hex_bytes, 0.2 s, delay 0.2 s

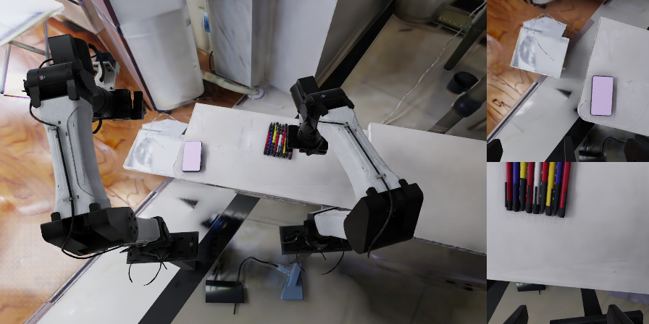R 159 672 387, 1 99 15, 100 1 -10, 60. L -306 537 423, -1 88 47, 100 -2 4, 95. Camera 841, -1 89 46, 100 1 0

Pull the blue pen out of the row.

75377E91D7EB74784E5C8800800800800800800000
